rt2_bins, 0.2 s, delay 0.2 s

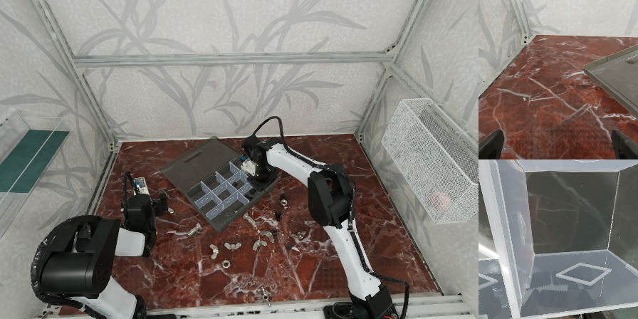R 439 -72 27, 15 -2 -99, 63 -77 11, 35. L 384 342 81, 90 27 -35, 27 -96 -7, 93. Camera -120 36 816, 67 -3 -74, -5 -100 0

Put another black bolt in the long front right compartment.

0 128 128 128 128 128 128 255 128 128 128 128 128 128 0
